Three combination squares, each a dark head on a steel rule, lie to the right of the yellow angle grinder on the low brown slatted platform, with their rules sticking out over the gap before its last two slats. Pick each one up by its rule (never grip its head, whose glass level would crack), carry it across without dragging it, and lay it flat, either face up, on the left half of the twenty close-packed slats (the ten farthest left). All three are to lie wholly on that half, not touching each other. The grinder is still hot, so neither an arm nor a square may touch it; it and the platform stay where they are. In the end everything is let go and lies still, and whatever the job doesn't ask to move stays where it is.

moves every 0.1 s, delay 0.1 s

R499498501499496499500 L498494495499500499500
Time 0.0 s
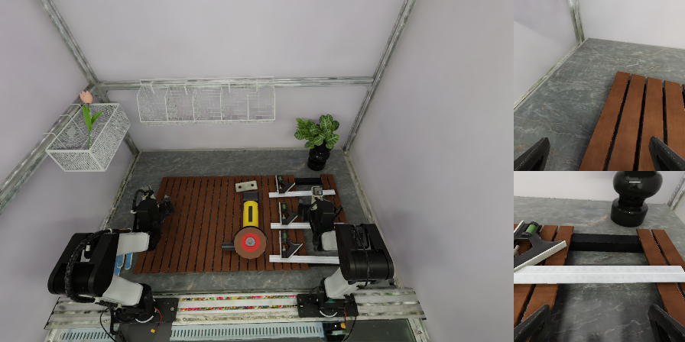C551 R563703377499542591600500502094 L392698375463536585593507537094

R498497502499493498500 L496489490497500499500
R496492504498484496492 L492477480496500497500
R494486507498477494492 L487470473494500496500
R491482509498470492490 L485468467490500495500
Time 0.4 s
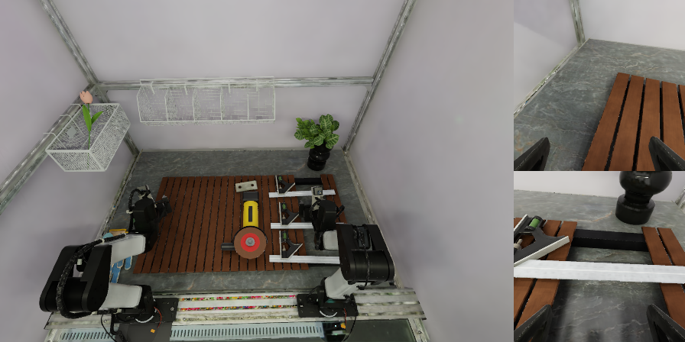C551 R563704377493545589600499508089 L391693371464538585593506537094

R486481509497465492494 L487471465487501494500
R482485506496462491491 L489475462484502494500
R480488503495460491494 L489479459482503494500
R479493500494459492491 L490481457481503494500
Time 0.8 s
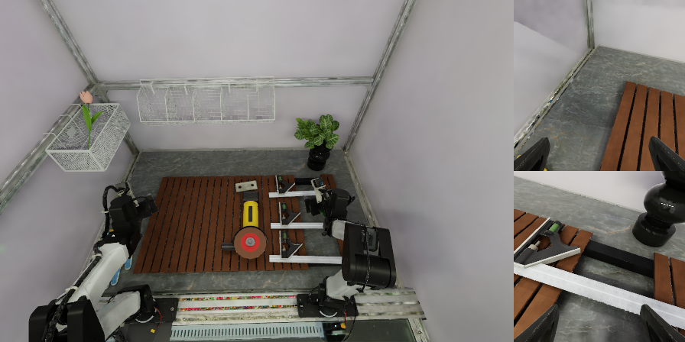C551 R563698382475547585595493532079 L386679363464541584592503538094

R480499497492459492494 L492480457482504493500
R481503495491460492492 L494478457482504493500
R481504493491460493494 L494476457483505492500
R481505492491460494492 L496476459484505493500
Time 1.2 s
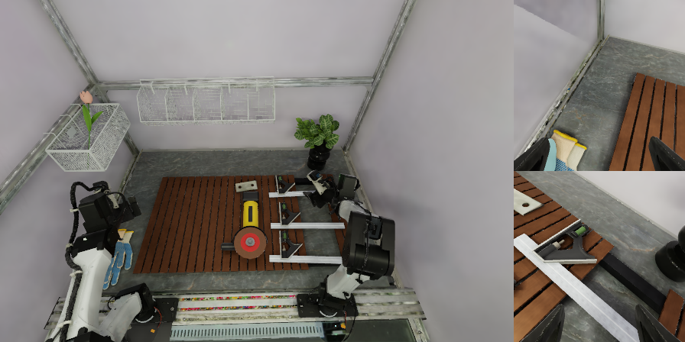C551 R559693388450555567573485567067 L379666351465554577592502540094

R482506489490460494495 L498477460485506493500
R482507487490461494493 L502482465487506493500
R483507485490461495495 L503484469488506493500
R482509484490463496494 L505489476490506494500
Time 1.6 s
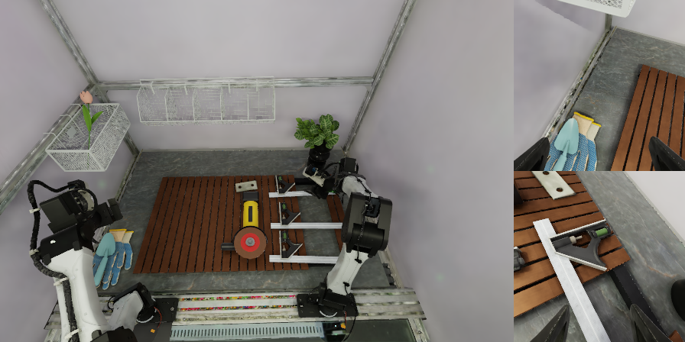C551 R556694392438563547547482587059 L374656341467561572591502540094

R481509483489465497500 L505492481492506494500
R481508480489469498500 L507498488494506496500
R484507480489473498500 L507499492497505497500
R488506479490480498500 L507499497498504499500
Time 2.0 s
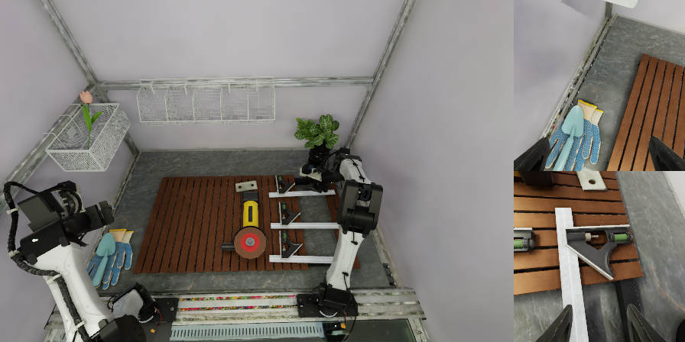C551 R553696395431570521512483598053 L374653334472569567593501538094

R490505480490484499500 L505497498
R492503480491490500500 L503496499
R494501484492493501500 L502495500
R494501485493496501500 L501495500
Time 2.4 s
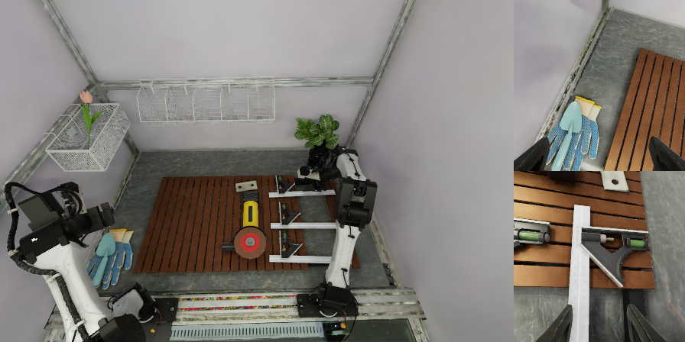C551 R551698394432572510498485599053 L374654334474571566593500537094

R495500488493497502500 L501497501
R495501489494498502500 L501498500
R494501490494498502500
R495501491495499502500
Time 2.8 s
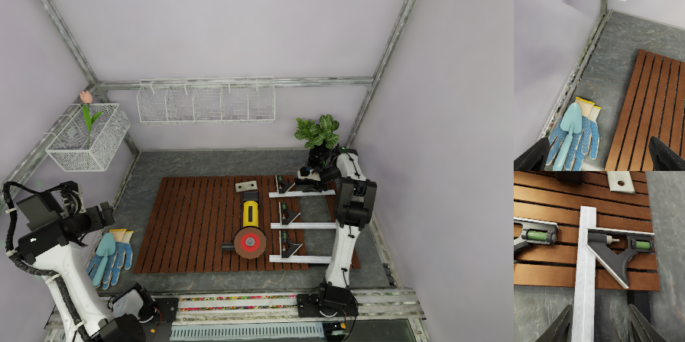C551 R551698392431572506496487599053 L375653334474570567594500535094

R496500493496499501500
R498499496
R499499498
hold
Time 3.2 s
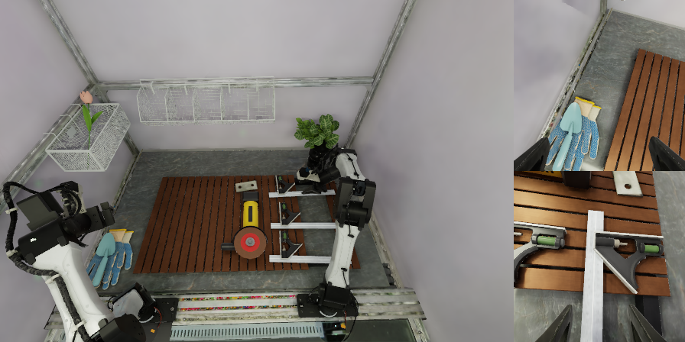C551 R550698390431572503495491599053 L375653334475570566594500535094

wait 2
R499507500498501501500
R499513499496501501500
R499513499496501501500
R499514499496501501500
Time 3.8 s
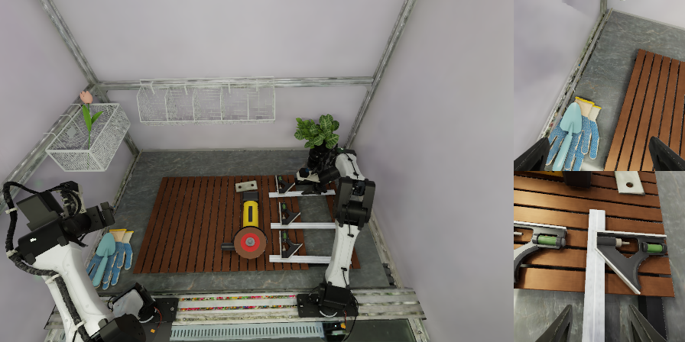C551 R550700390430572501495493600053 L375653334475570567594500535094

R499512499497501501500
R499512499497501500500
R499511499497501500500
R499512499497501500500
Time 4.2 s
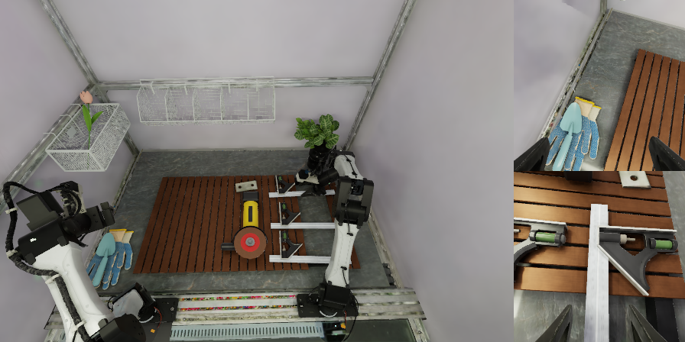C551 R550703390430571499494496600053 L375653334475570567594500535094

R500513499497501500500
R500513500496501500500
R500513500497501500500
R501509500
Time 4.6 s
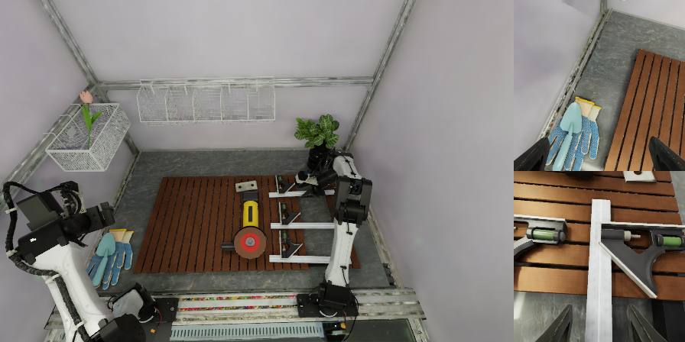C551 R549706389430571497494499600053 L375653334475570567594500535094

R501504501
R501502501
R501502501
R501501501
R501502501
hold
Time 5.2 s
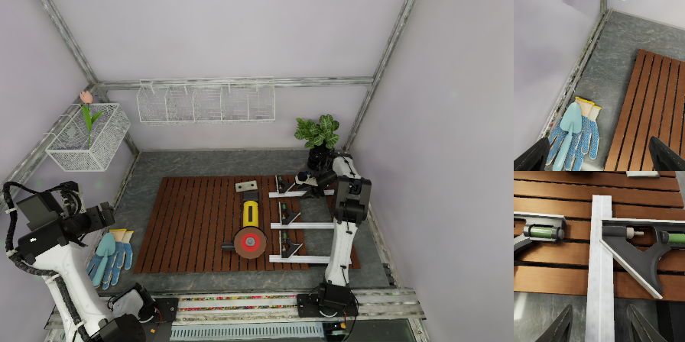C551 R549707389429571496494500600053 L375653334475570567594500535094

hold
hold
hold
hold
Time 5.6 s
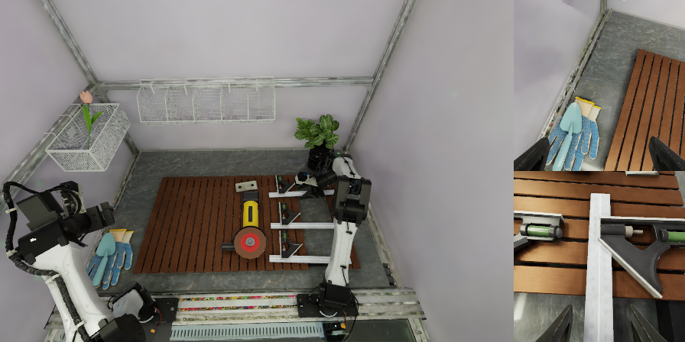C551 R550708390430571496495500600053 L375653334475570567594500535094

hold
hold
R500499500500500500461
R500499500500500500461
R500499500500500500479
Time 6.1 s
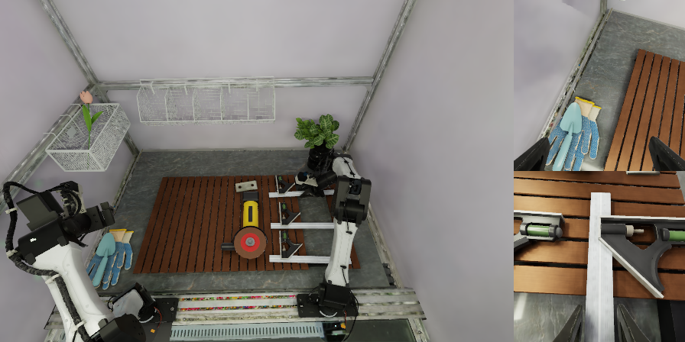C551 R550708389430571496495500600030 L375653334475570567594500535094

R500499500500500500490
R500499500500500500490
R500499500500500500490
R499492501501500502490
R497485502503501503490
R498471502505501503504
R499457502506500503500
R501449501506500502500
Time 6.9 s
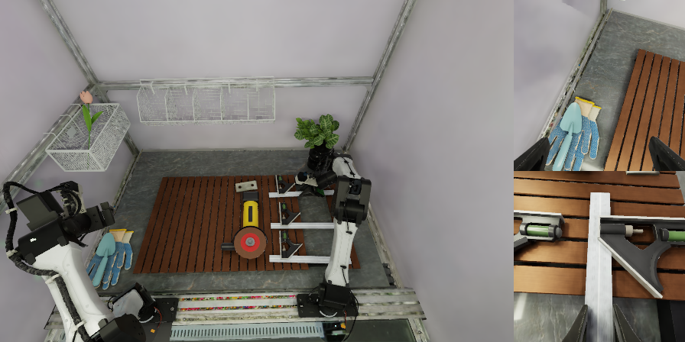C551 R550708390430571496495500600025 L375653334475570567594500535094

R502441501507500501500
R500447501508500502500
R498457500507500503500
R497467500506500504500
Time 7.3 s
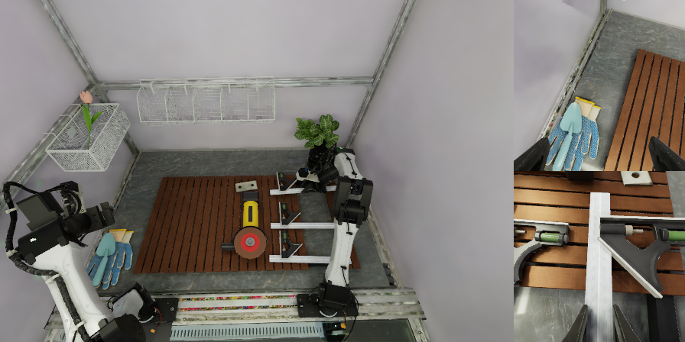C551 R550700389432573496495500600025 L375653334475570567594500535094

R497472502506501505500
R497473504507501505500
R497473504507501505500
R497474504507501505500
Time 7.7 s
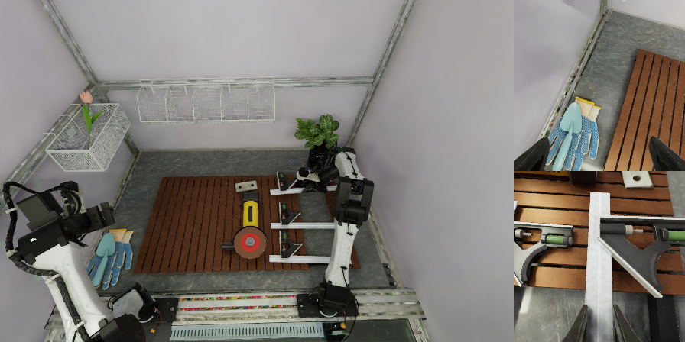C551 R551699388432573495495501600025 L375653334475570567594500535094

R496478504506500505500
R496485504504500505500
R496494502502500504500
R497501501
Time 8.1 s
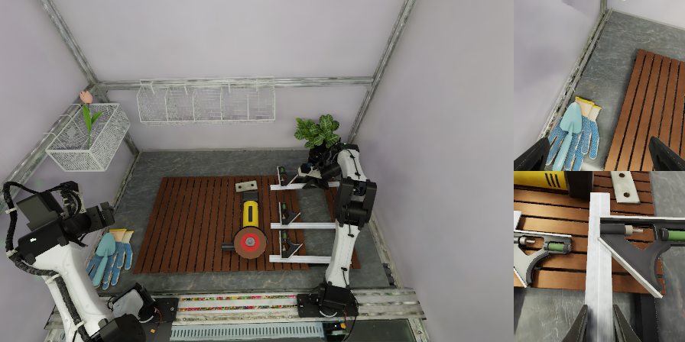C551 R550691390429571501495494600022 L375653334475570567594500535094

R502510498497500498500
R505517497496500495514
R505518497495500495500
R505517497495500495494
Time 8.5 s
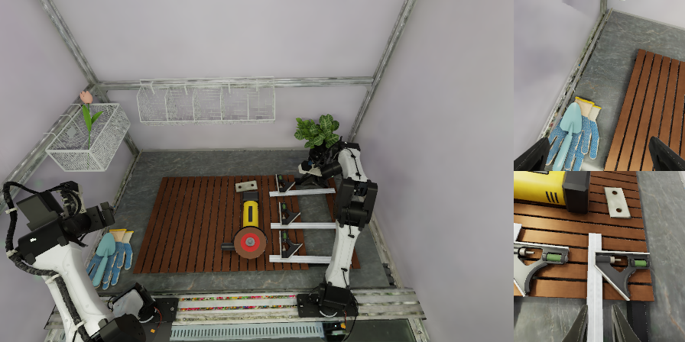C551 R549688390426568503496491600028 L375653334475570567594500535094

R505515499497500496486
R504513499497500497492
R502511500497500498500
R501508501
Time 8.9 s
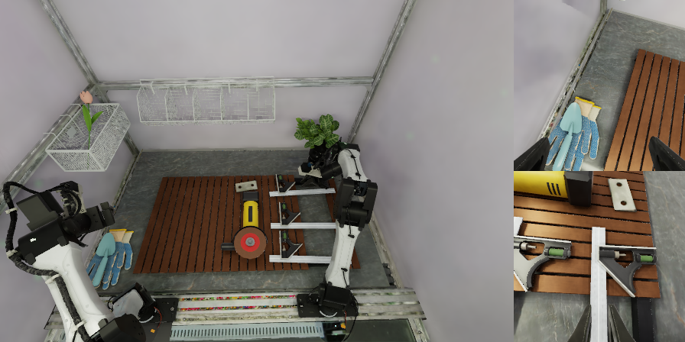C551 R550691389429570501495493600018 L375653334475570567594500535094

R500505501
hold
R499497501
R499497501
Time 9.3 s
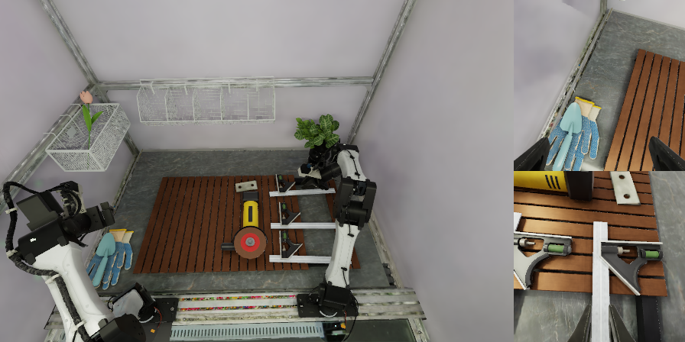C551 R550693389429571500495496600018 L375653334475570567594500535094

R500497501
R500497501
R500506503501500500526
R500515504501499500526
R500523505500499499519
R501529504498500499506
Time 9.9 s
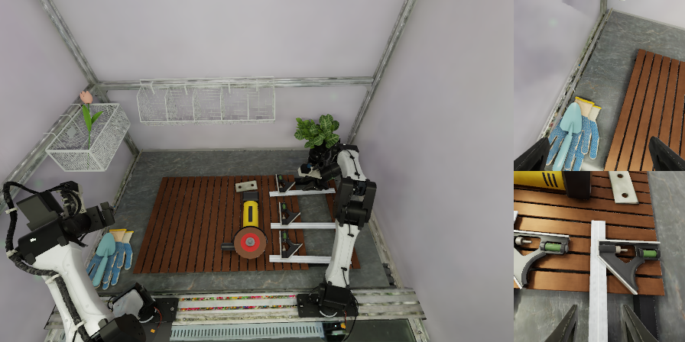C551 R550693390430571501495494600043 L375653334475570567594500535094

R501527502
R501524500497500500500
R500520500
R500518499497500500500
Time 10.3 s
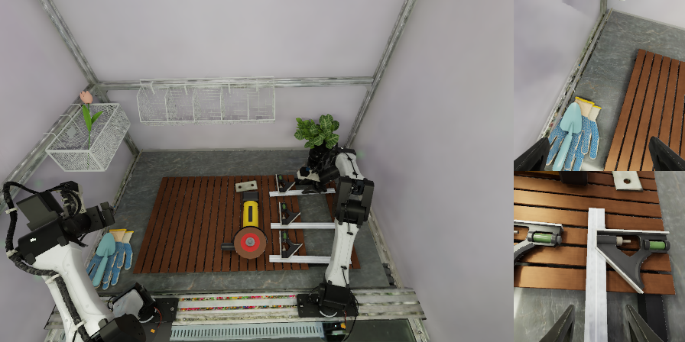C551 R551700391430571500495495600049 L375653334475570567594500535094

R500515498497500500500
R499514497496500500500
R499514497496499500500
R499515497496499500500
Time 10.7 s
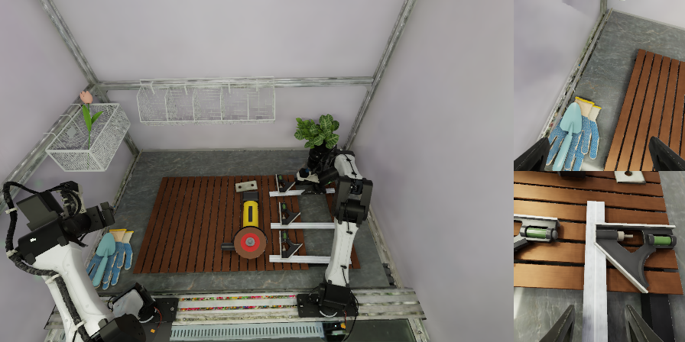C551 R551703392430571499496497600049 L375653334475570567594500535094

R499515497496499500500
R499509498
R499505498
R500502499
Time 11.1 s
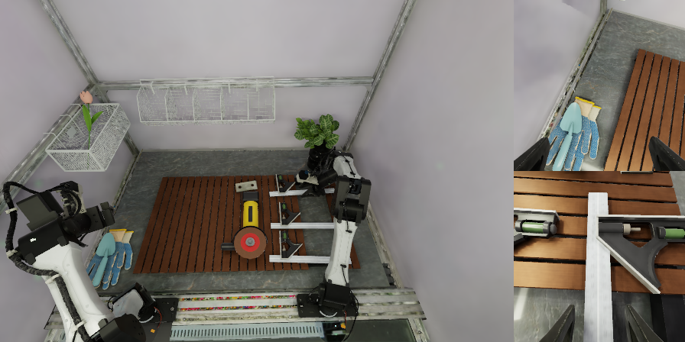C551 R551707391429571497496500600049 L375653334475570567594500535094

R499502499
R499502499
R499502499
R499502499
R499502499
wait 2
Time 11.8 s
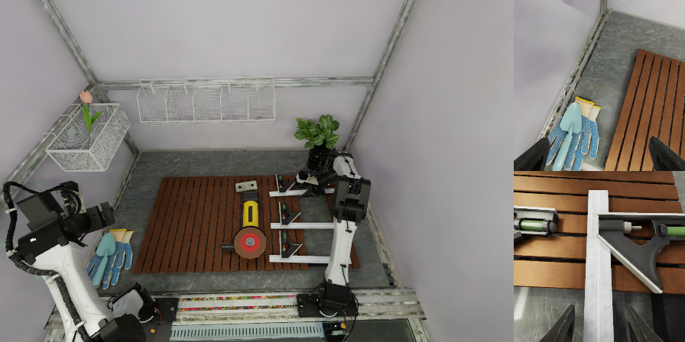C551 R551708391430571496495501600049 L375653334475570567594500535094

hold
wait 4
R500499499500500500465
R500499499500500500465
R500499499500500500481
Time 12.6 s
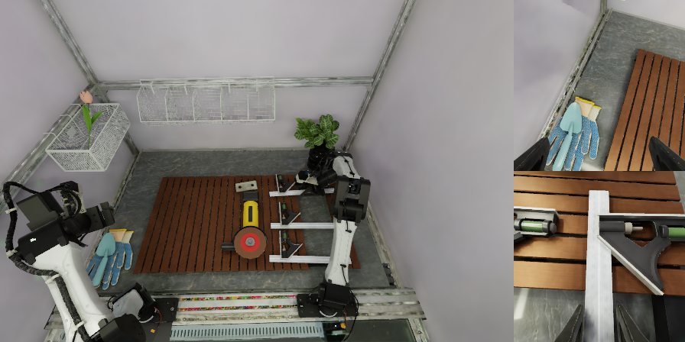C551 R551708391430571496495501600029 L375653334475570567594500535094

R500500499500500500490
R500500499500500500490
R500499499500500500490
R499493501502500502490
R497486502503501503490
R498472501505501503490
R499458501506501503490
R501450500506500502490
R503442501507500501490
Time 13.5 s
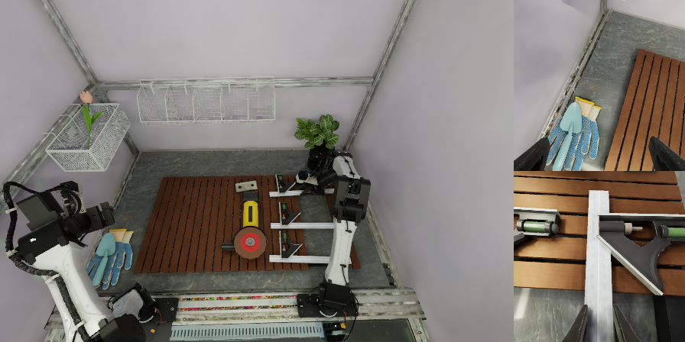C551 R551707391430571495495502600025 L375653334475570567594500535094

R501446503509501502490
R499455501508501503490
R498464500507501504490
R498470501506501504490
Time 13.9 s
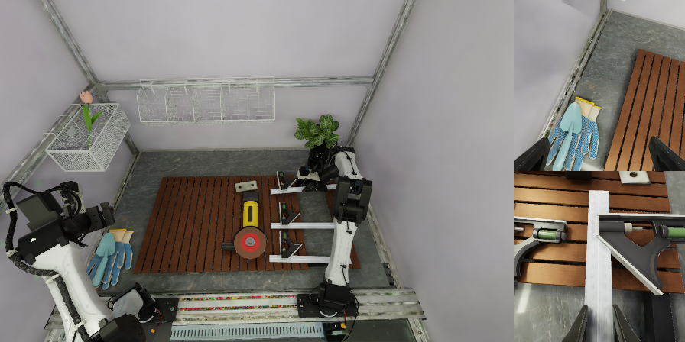C551 R551701391432573495494501600025 L375653334475570567594500535094

R498471503507501504490
R498471504507501504490
R498472505507501504490
R498477505506502504490
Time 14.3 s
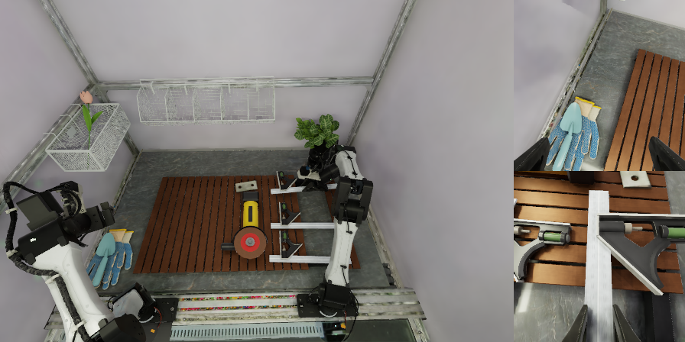C551 R552698390432573495493500600025 L375653334475570567594500535094

R496486503504502504490
R496495502501501504490
R497503501
R498506500
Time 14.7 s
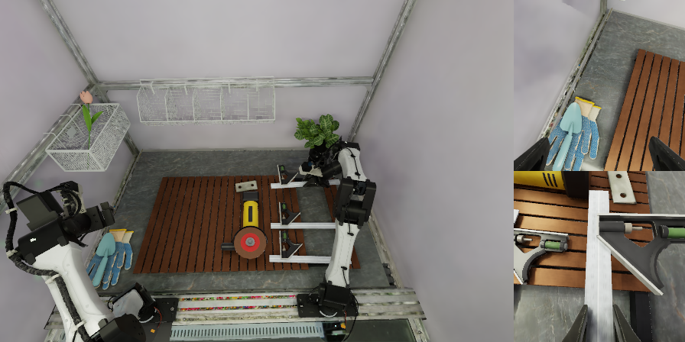C551 R551692391430571500495494600025 L375653334475570567594500535094

R499507500
R500507500
R500507500
R500507500
R500507500
R500507500
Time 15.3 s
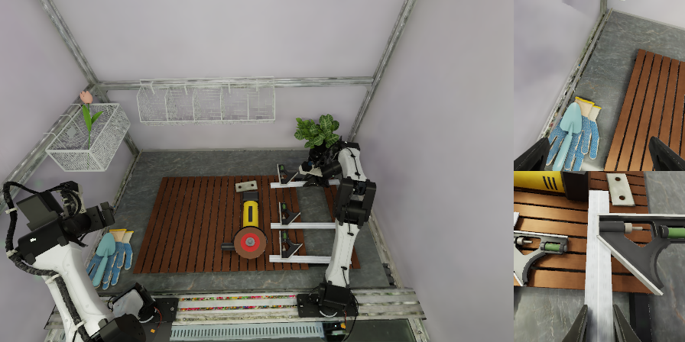C551 R551691391429571501495494600025 L375653334475570567594500535094

R500506500
R500504500
hold
hold
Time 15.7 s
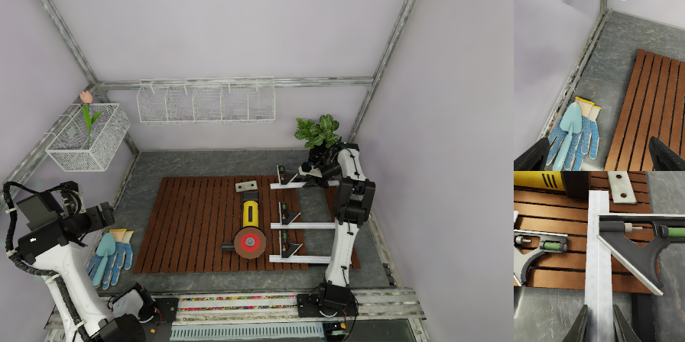C551 R551693391429570500495495600025 L375653334475570567594500535094

hold
R500490501505500500490
R500480501509500500490
R491460494509506500490
R482438487509511500490
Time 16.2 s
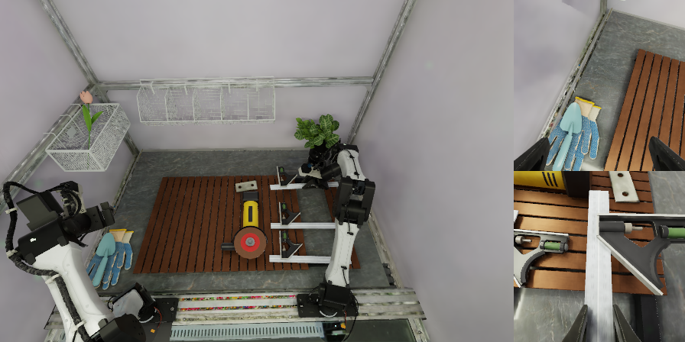C551 R551694391429570499495496600025 L375653334475570567594500535094

R461427482507518500490
R443429483505522501490
R424449491504522503490
R419467504505521504490
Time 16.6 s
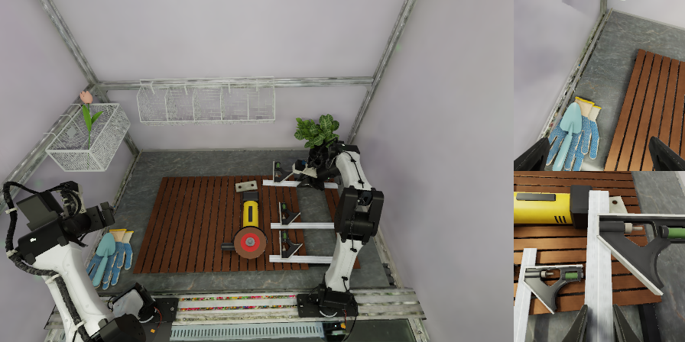C551 R543680382431571509508494600025 L375653334475570567594500535094

R420478517507522505490
R423480527510524504490
R424474531514526504490
R423465534517527505490
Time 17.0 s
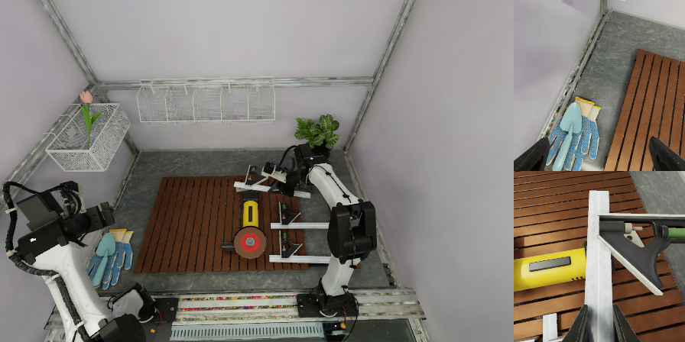C551 R514678375430570511519503598025 L375653334475570567594500535094

R422458535519528507490
R421453537520529509490
R421453537520529510490
R419454539519530512490
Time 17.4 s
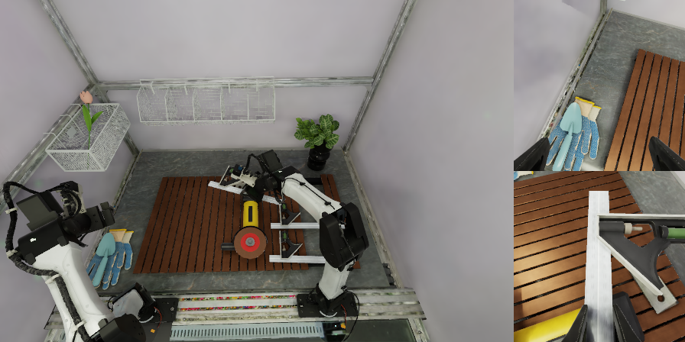C551 R484678372434572522534503594025 L375653334475570567594500535094

R417454541519530513490
R416450540519531514490
R418445538520531515490
R419441537520530517490
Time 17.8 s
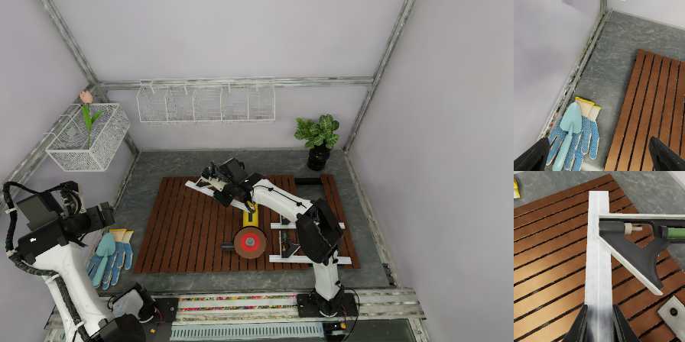C551 R458681371439573531547502588025 L375653334475570567594500535094

R425444535519529517490
R431448533517529516490
R443464532515527513490
R453478530513526510490
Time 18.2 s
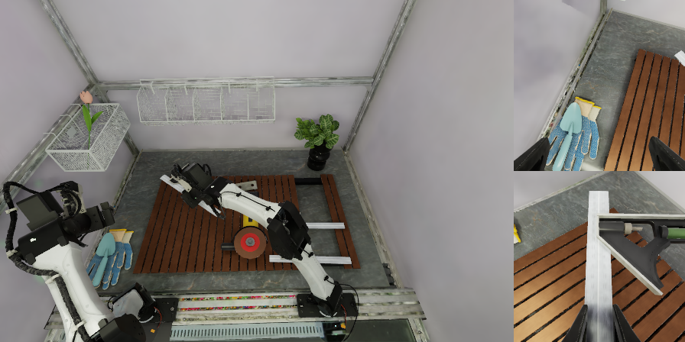C551 R435678372440568541557501582025 L375653334475570567594500535094

R471494530512522507490
R483503531511520505490
R493504531512517504490
R493497533514515506490
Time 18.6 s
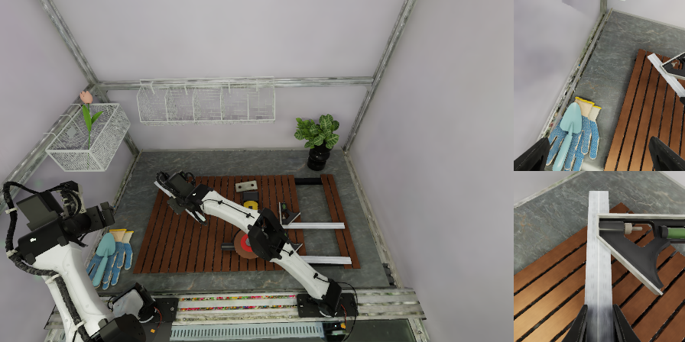C551 R422692372447572544565502576025 L375653334475570567594500535094

R491486532516514509490
R490480533517513511490
R489478533518512512490
R489480533519512512490
